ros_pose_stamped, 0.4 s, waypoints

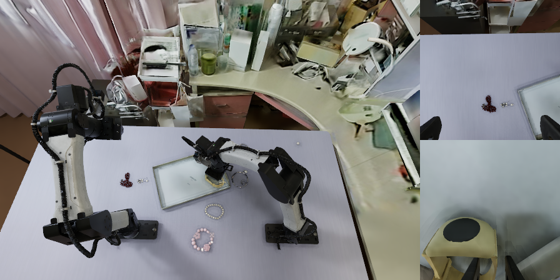R 234 -20 23, -1 -1 -100, 86 -50 -1, 25. L 276 361 313, 47 2 -88, 0 -100 -2, 94. Camera -107 14 967, 48 0 -88, 3 -100 1
right_pose: {position: {x: 0.2341, y: -0.0202, z: 0.0235}, orientation: {x: 0.867, y: 0.499, z: -0.008, w: 0.001}}
right_gripper: {position: 0.0252}
left_pose: {position: {x: 0.2759, y: 0.3613, z: 0.3131}, orientation: {x: -0.971, y: 0.000, z: -0.240, w: 0.011}}
left_gripper: {position: 0.0940}

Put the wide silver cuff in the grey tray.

right_pose: {position: {x: 0.2561, y: -0.0396, z: 0.0717}, orientation: {x: 0.868, y: 0.497, z: -0.004, w: 0.003}}
right_gripper: {position: 0.0262}
left_pose: {position: {x: 0.2758, y: 0.3612, z: 0.3133}, orientation: {x: -0.971, y: 0.000, z: -0.241, w: 0.011}}
